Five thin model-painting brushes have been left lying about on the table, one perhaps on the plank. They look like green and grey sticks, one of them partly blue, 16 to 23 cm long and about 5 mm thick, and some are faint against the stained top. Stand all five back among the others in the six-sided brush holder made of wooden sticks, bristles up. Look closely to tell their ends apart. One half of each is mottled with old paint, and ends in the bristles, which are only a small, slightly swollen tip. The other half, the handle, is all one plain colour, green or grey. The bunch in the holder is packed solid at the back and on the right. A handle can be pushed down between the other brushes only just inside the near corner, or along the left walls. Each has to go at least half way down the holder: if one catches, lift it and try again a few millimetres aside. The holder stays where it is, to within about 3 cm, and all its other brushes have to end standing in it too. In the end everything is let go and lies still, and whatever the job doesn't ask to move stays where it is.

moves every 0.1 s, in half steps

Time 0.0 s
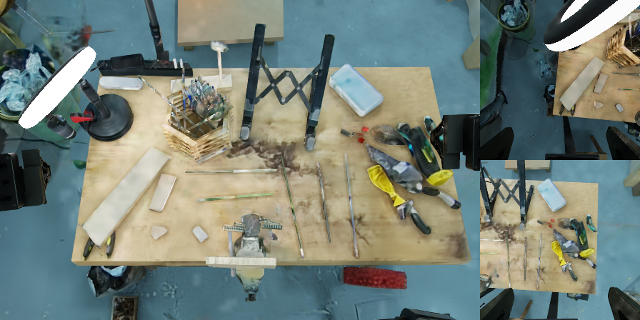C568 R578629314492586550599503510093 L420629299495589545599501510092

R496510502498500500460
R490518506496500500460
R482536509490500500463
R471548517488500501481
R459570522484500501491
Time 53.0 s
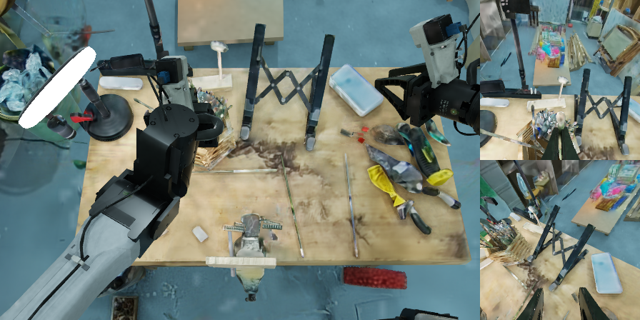C568 R556641345437548561575520563036 L479640339509537593599488495005

L500516500
L500516500
L500518502
L500518502
L500520502
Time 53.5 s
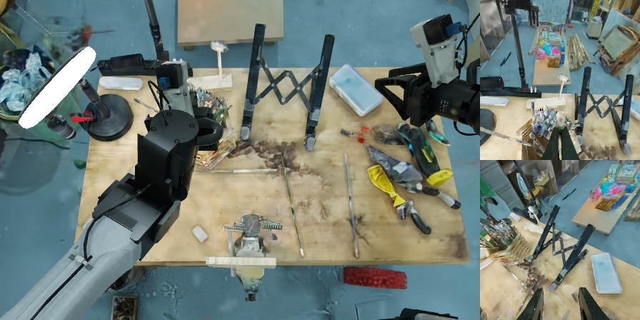C568 R556641345437548561575520563036 L479642338509536593599488495005

L500522502
L502522502
L502526504
L502526504
L502528504
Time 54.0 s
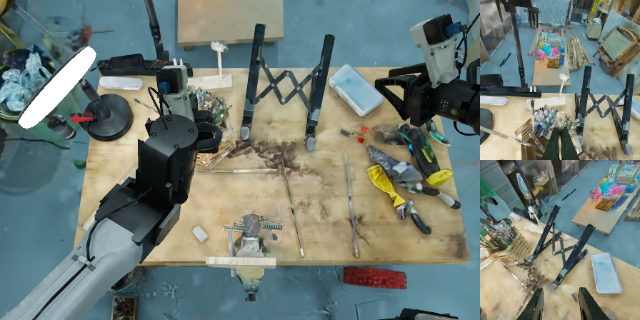C568 R556641345437548561575520563036 L479644338509535593599487495005

L502532504494502502496
L502534506494502502496
L504534506
L504536506
L504540506494502502496
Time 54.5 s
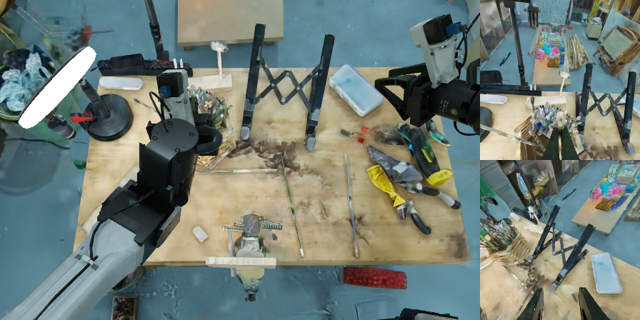C568 R556641345437548561575520563036 L479646338509535593599487495005

L504538506494502502496
L504538506494502504496
L504538506
L504536506
L504538506494502502496
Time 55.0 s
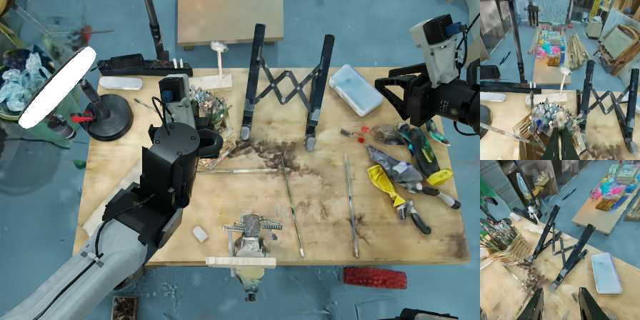C568 R556641345437548561575520563036 L479650338509535593599487495005

L504540506
L504538506
L504540504494502504496
L504538504
L504536504
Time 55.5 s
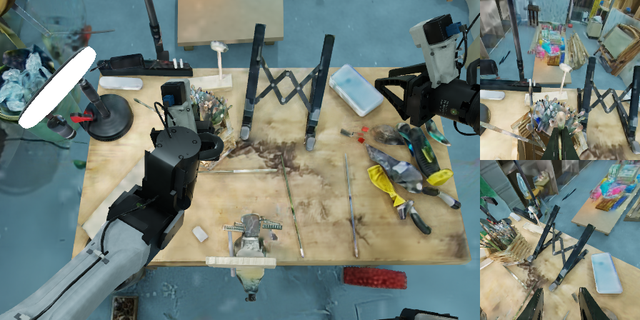C568 R556641345437548561575520563036 L479653338509535593599487495005

L504538504494502504496
L504538504
L504538504
L504538504
L504540504
